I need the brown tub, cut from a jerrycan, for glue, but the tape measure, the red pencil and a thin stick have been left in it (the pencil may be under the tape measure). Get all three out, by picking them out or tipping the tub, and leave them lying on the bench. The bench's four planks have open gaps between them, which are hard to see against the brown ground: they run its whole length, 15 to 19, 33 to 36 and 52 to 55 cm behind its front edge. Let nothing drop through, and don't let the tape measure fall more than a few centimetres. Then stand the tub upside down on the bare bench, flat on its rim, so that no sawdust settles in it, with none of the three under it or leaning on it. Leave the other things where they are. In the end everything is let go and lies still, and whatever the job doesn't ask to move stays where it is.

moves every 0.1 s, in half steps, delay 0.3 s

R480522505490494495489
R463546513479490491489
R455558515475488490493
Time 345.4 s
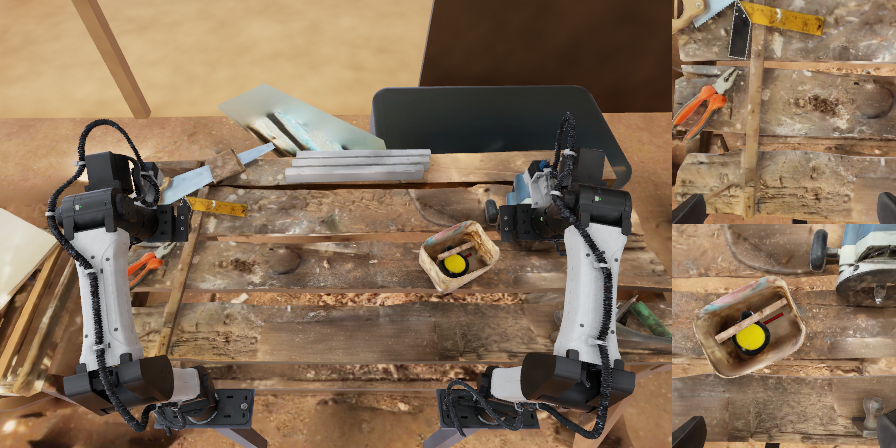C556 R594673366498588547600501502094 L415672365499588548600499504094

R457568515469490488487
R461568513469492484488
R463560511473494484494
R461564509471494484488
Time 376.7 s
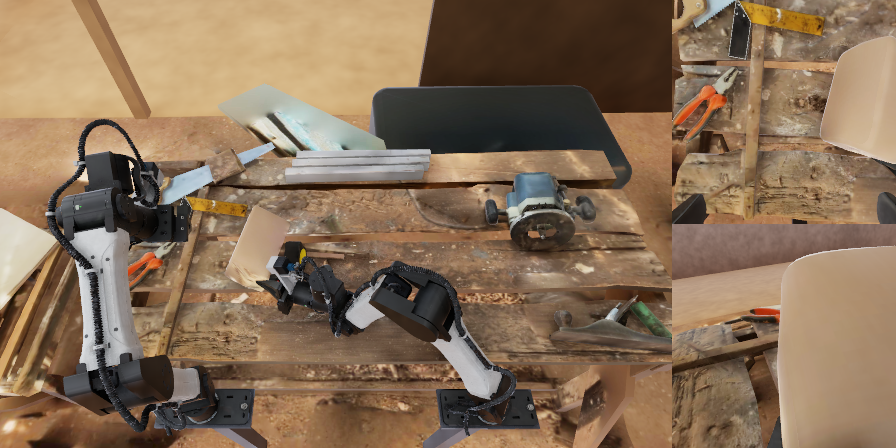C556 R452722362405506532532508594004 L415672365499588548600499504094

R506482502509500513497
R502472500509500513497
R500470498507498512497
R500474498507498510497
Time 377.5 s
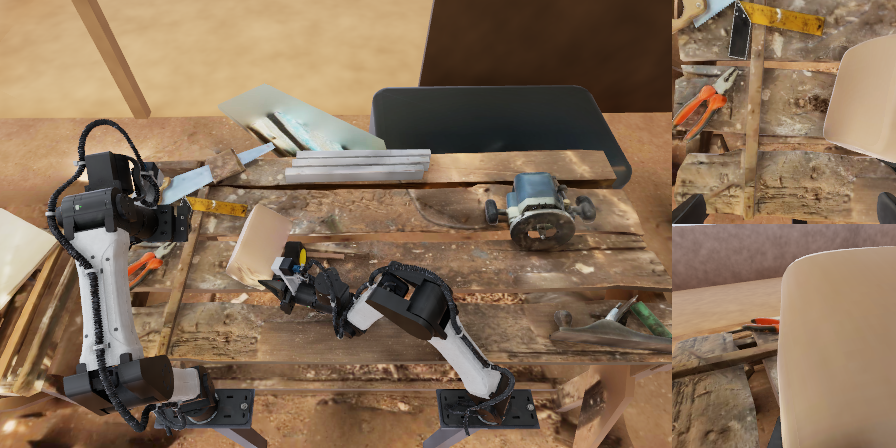C556 R453721362405499531531507595004 L415672365499588548600499504094

hold
hold
R500504502
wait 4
R472492502 L500502502
R444482502 L500502504
R444480504 L500504504
R428478505 L500514522496506496494
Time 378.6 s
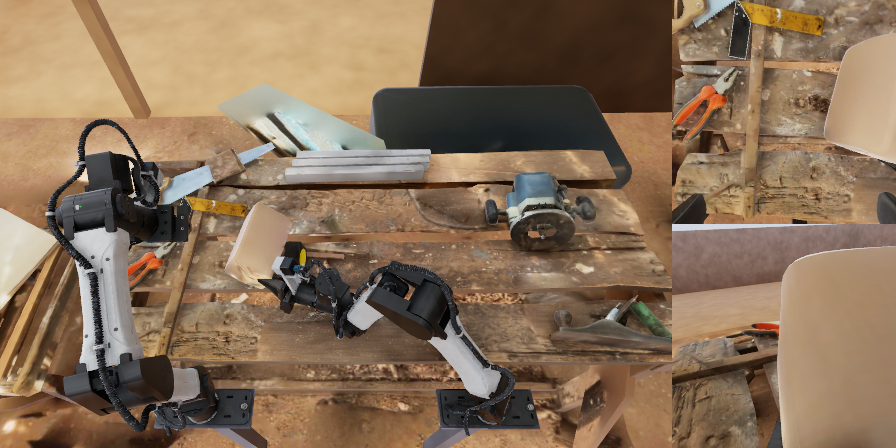C556 R453721362405498531531506595004 L415672365499588548600499504094

R420488500500500498497 L501526538492510495494
R404502501500500496497 L500540562489516491488
R402512501 L503544576491522491491
R426516499500502494497 L504524562499520492496
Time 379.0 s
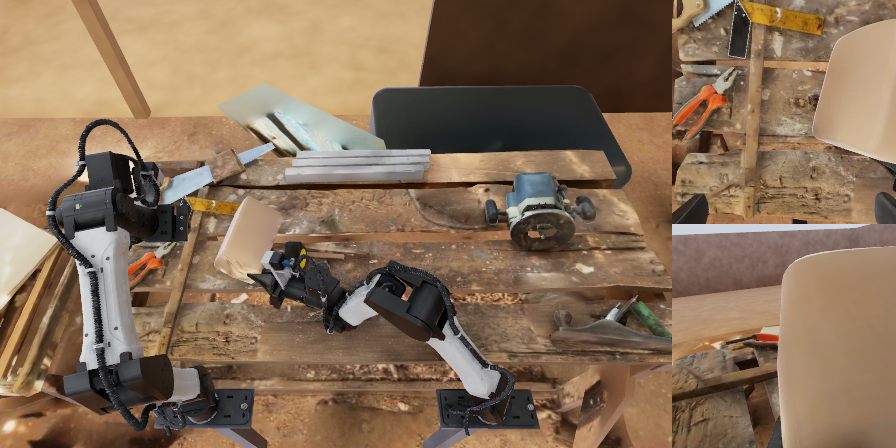C556 R446716363405496531531506595004 L415673366500589546600498504090

R428520503499502492497 L506522562501522492492
R422518506500502494497 L507524564501524492492
R428512507 L504524562499520492495
R434514501 L502540560497520492494
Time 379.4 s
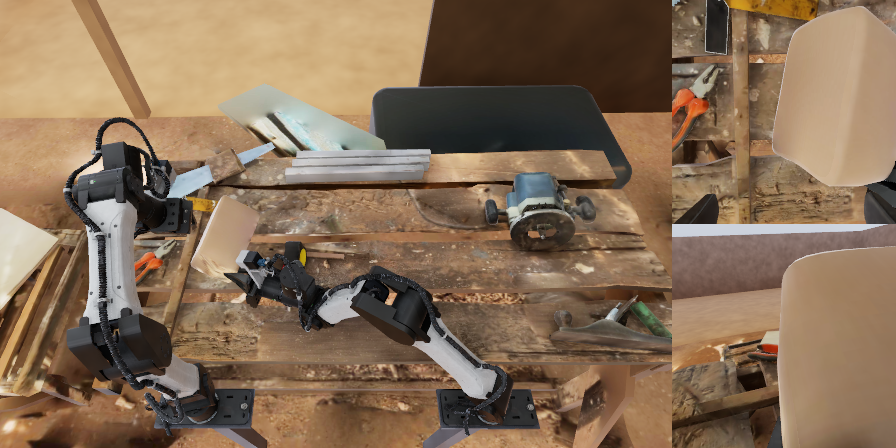C556 R433716363405495529529505595004 L415683374507593537600493497078

R438520496 L504546558497520492494
R448524498 L503550546502516494500
R462530497 L503556536504514494500
R476534496 L506558522506510496500
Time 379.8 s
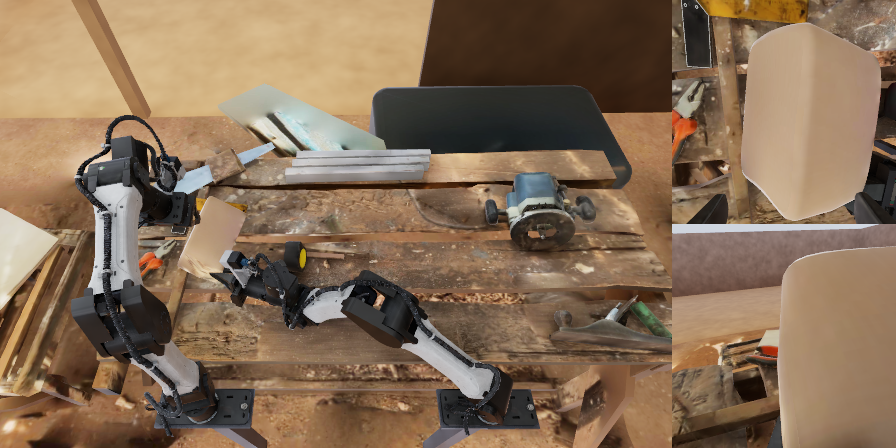C556 R422719365405496530529505595004 L415690383514594531599489489067

R480530497 L505560512504508496500
R482522497 L503550512506506498500
R484506497 L503534512508506497500
R486502495 L503524512508504497500
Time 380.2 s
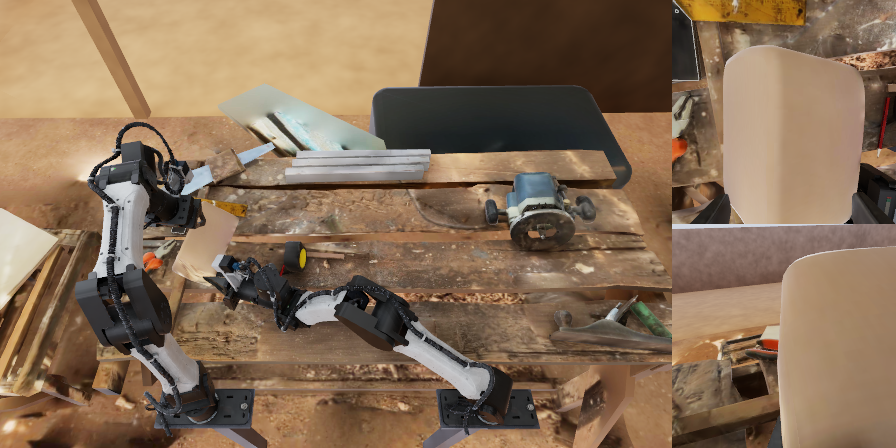C556 R419725365404498529529505595004 L415699386517594530598487486067

R488502495 L503516508508504497500
R488502495 L504514506506504498500
R488502495 L504514502506504498500
R488502495 L504514502504504498500
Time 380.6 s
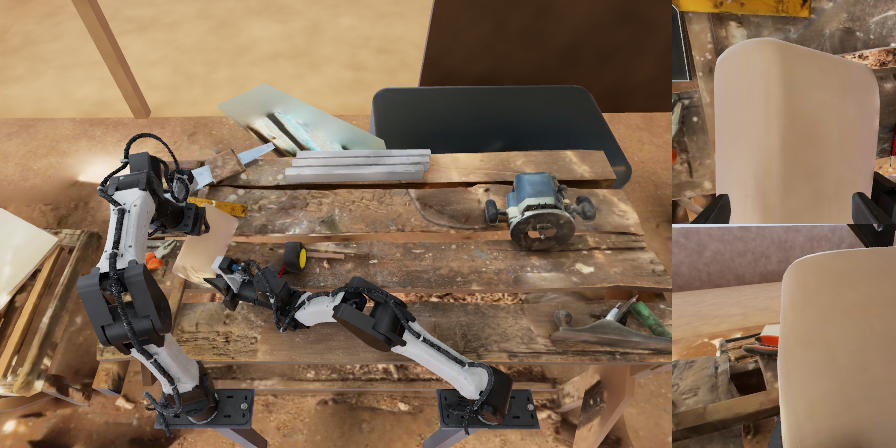C556 R418726365405498530530504595004 L415706387517594530598487485067

R490502495 L504514500504504498500
R494502494 L504508500504504498500
R496502496 L506504498504504498500
L506500498504504498500
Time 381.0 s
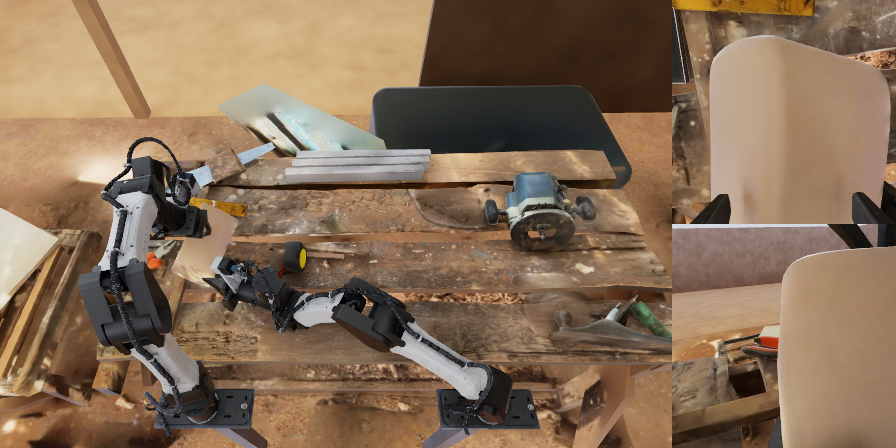C556 R417726365405497531530504595004 L415709388517594531598487485067

L506498498504504498500
L506496498504504498500
L506496496504504498500
L506494496
